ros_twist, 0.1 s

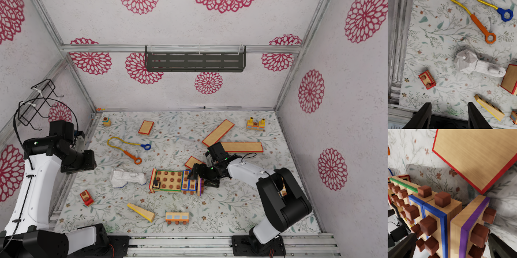R 253 -73 59, 6 62 -78, -4 -78 -62, 91. L 237 350 223, 29 6 -95, 20 -98 0, 45. Camera -130 -65 890, 63 1 -77, 0 -100 -1

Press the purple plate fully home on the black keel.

right_twist: {linear: {x: 0.002, y: 0.006, z: 0.003}, angular: {x: 0.00, y: 0.00, z: 0.00}}
right_gripper: {position: 0.092}
left_twist: {linear: {x: 0.000, y: 0.000, z: 0.000}, angular: {x: 0.00, y: 0.00, z: 0.00}}
left_gripper: {position: 0.046}
